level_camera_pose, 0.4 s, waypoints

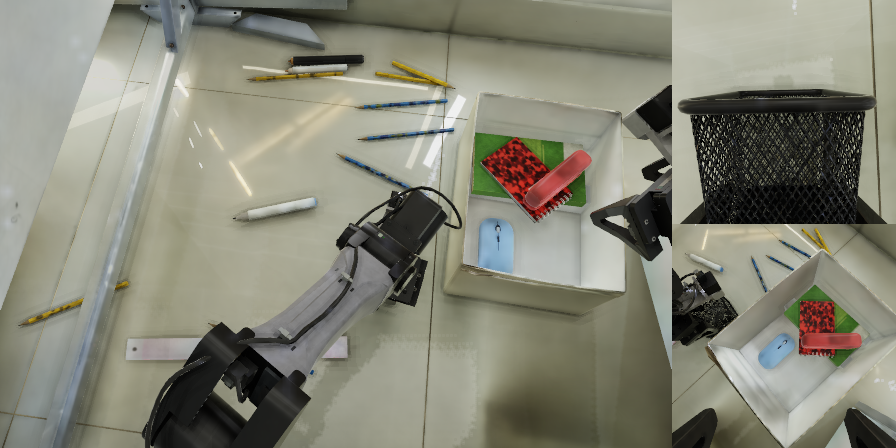R 329 549 254, -38 83 41, 79 5 62, 91. L 67 796 234, 7 97 23, 96 0 -29, 74. Camera 845, 0 93 37, 100 0 0
R582637314462583541579505562091 L517699308507597523596500471074

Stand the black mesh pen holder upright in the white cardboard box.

R561642327436572526558524578051 L517698308507597523596500471034
